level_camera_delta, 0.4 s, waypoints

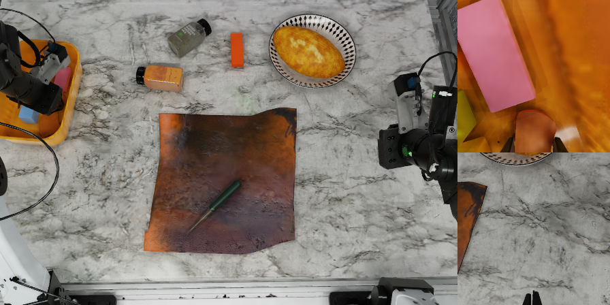R 298 684 295, -10 83 54, 98 0 19, 0. L -384 844 440, 11 97 21, 91 -1 -41, 28. Camera 863, 1 93 36, 100 -2 0

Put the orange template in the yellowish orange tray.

R500500500500500500500 L499497502500501500472
